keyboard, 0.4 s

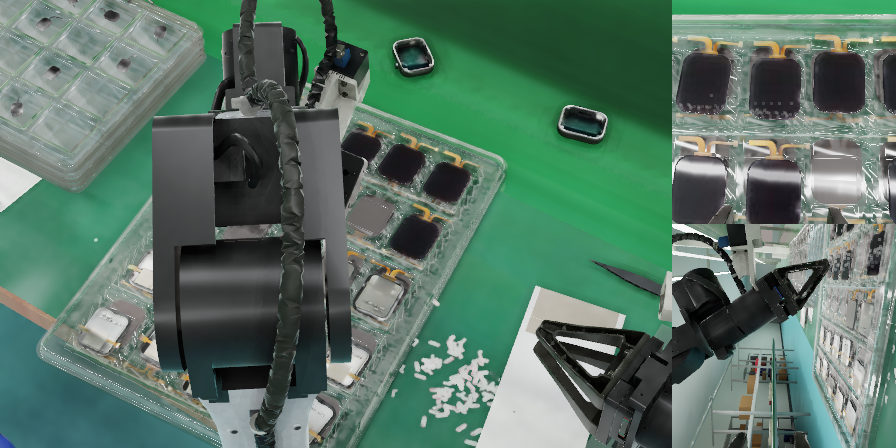R 161 742 434, -78 4 63, 8 100 4, 24. L -9 806 637, 26 81 53, 89 2 -46, 46. Camera 864, 0 81 59, 100 0 0

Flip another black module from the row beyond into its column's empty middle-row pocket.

L> a1 f9 w6
